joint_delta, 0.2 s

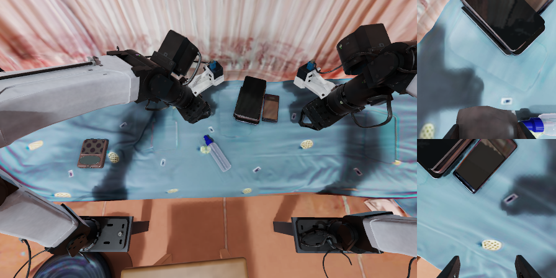R joints 8 86 64 -57 -5 -24, 290 -263 108, 16 11 -98, 53 -85 -1, 58. L joints -36 106 74 -31 12 17, 334 32 86, 23 -43 -87, -84 -54 4, 58. Camera 42 8 559, 38 1 -93, 1 -100 0

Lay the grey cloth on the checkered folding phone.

R500500500500500500501 L588371346542550598496
